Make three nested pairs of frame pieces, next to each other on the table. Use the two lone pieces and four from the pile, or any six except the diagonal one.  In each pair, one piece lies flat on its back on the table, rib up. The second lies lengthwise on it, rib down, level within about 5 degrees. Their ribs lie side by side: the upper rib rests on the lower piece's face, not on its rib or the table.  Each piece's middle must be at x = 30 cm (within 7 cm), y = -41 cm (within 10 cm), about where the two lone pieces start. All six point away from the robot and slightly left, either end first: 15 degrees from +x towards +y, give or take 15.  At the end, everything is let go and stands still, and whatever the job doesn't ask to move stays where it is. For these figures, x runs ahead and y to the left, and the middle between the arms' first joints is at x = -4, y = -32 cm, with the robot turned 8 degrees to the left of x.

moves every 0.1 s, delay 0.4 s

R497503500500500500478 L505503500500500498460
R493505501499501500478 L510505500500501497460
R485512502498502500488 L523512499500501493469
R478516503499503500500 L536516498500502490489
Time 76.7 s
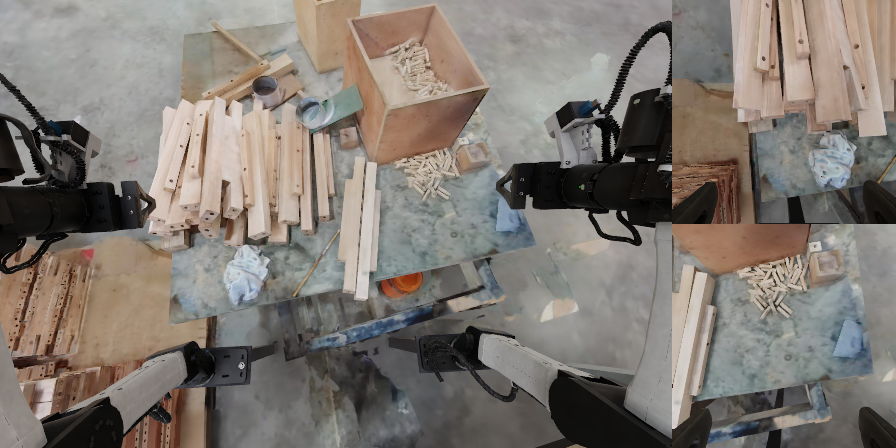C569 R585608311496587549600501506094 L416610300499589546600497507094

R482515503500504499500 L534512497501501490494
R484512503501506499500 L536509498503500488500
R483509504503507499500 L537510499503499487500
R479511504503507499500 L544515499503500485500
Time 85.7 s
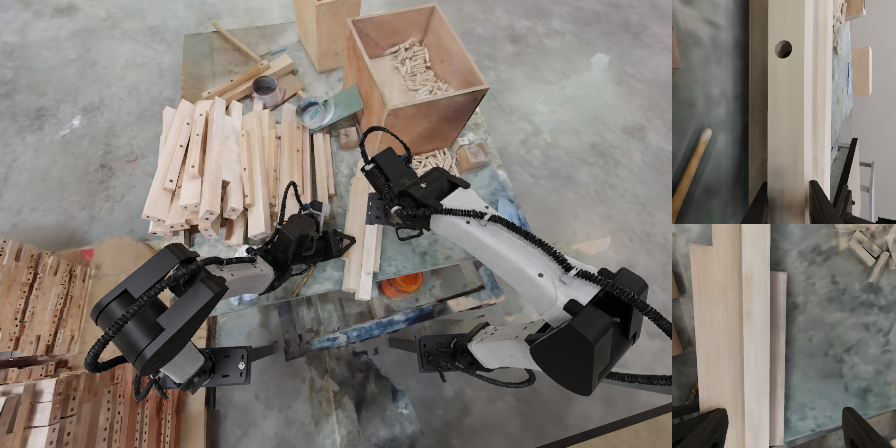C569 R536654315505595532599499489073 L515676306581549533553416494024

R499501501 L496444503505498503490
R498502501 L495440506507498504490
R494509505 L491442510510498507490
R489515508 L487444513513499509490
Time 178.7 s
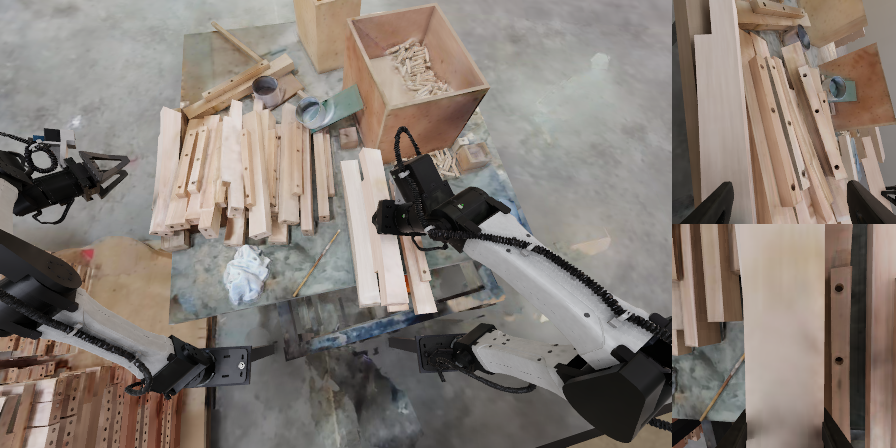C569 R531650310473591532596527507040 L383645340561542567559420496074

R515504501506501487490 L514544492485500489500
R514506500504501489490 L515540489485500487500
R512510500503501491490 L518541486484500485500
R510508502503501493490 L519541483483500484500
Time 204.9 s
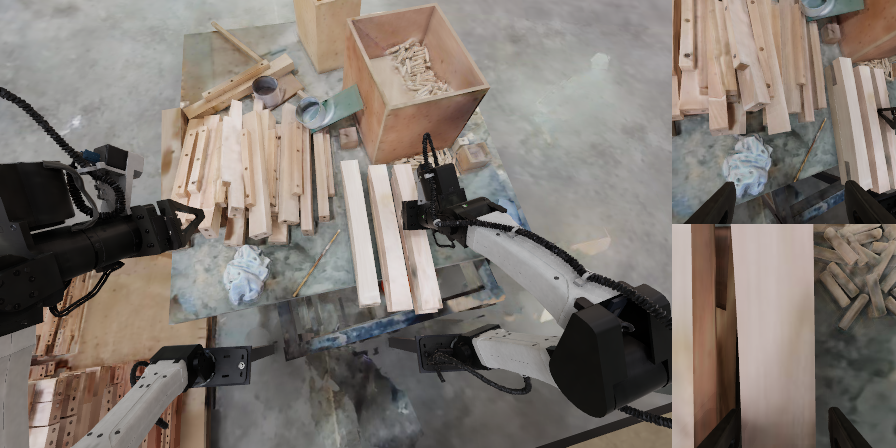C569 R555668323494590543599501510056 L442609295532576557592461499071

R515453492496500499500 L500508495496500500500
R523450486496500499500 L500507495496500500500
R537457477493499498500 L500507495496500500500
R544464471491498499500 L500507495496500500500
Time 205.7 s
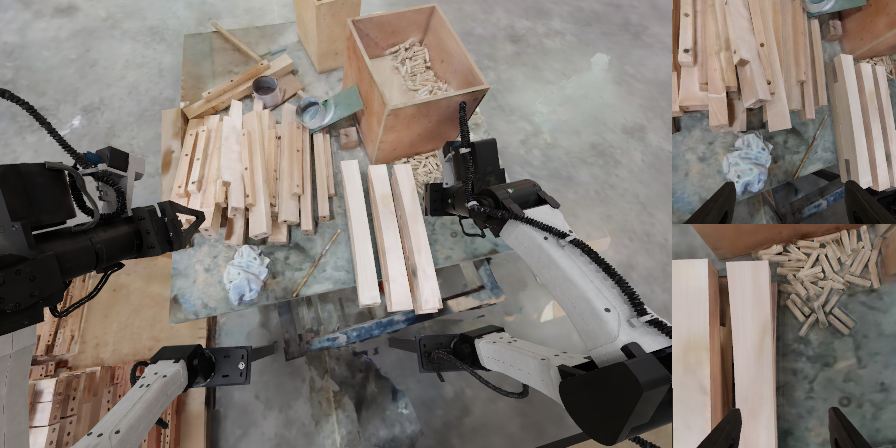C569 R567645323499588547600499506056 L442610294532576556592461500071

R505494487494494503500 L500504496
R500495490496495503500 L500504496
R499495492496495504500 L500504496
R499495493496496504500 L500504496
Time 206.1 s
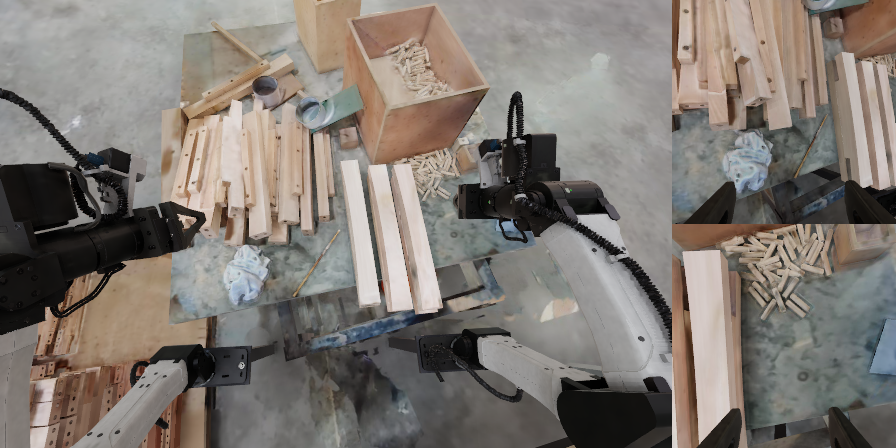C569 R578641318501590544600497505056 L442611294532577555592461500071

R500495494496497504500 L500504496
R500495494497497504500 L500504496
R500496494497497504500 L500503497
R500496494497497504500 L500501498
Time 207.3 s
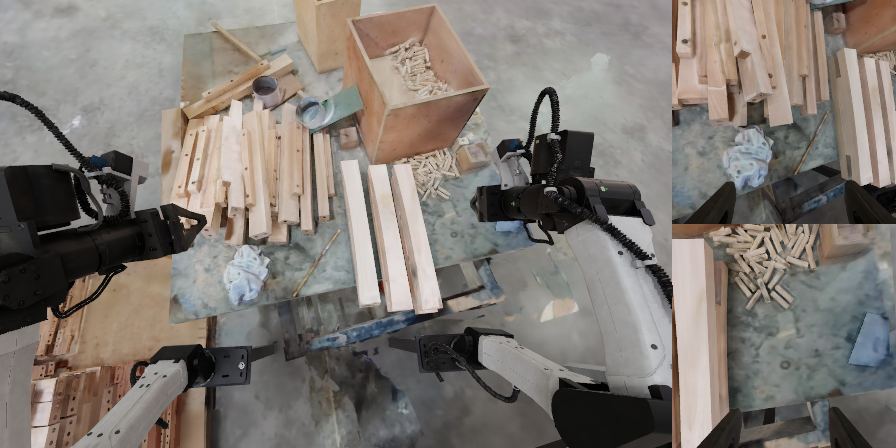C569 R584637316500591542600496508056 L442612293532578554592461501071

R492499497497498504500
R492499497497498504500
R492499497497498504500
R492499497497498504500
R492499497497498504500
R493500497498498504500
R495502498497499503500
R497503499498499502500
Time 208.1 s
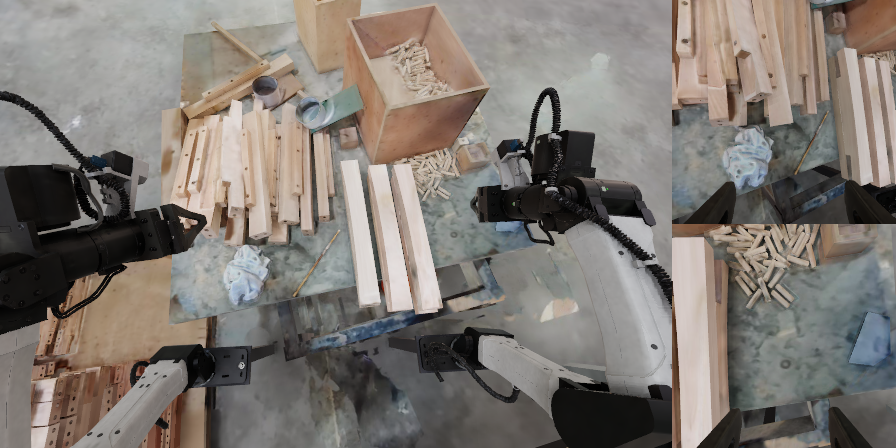C569 R584637315500591542600496509056 L443612293532578554592461501071

R498503500
R498503500
R498503500
R499503500
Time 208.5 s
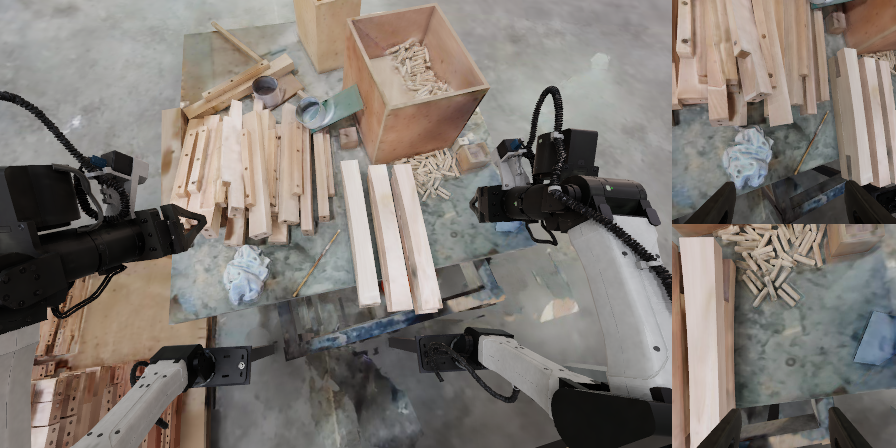C569 R583636315497591541600499510056 L443612293532578554592461501071

R499503500
R498503500
R499503500
R499503500
R499503500
R499503500
R499503500
R499503500
R499503500
R499503500
R500503500
R500503501
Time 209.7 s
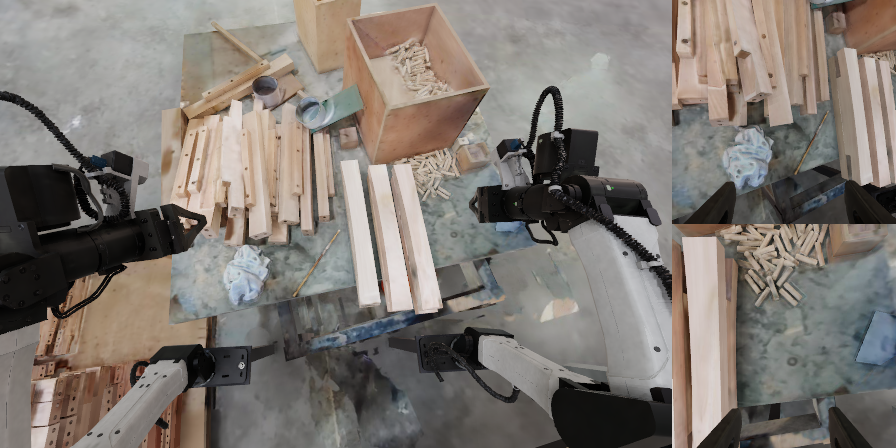C569 R583636315496591541600500510056 L443612293532578554592461501071

R500503500
R500503500
R500503500
R500503500
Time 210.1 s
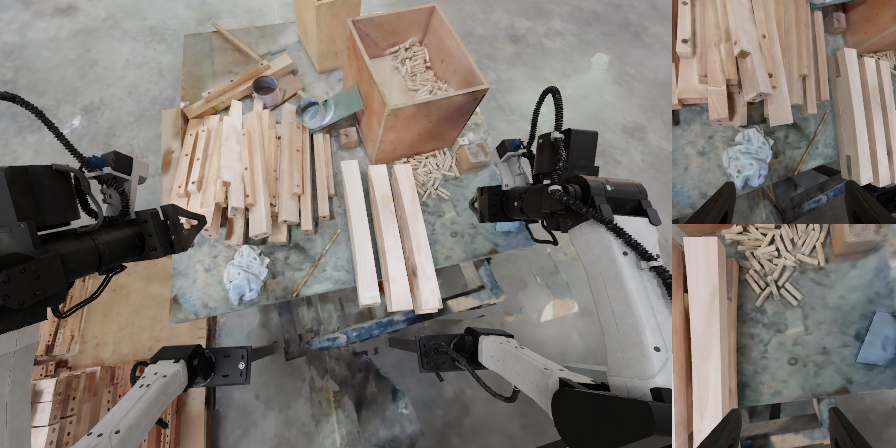C569 R582636315496591541599500510056 L443612293532578554592461501071

R500503500
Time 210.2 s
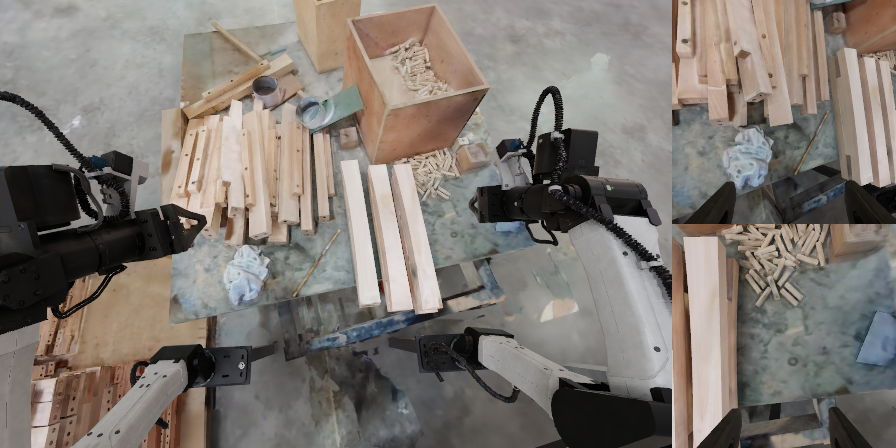C569 R582636315496591541599500510056 L443612293532578554592461501071

done
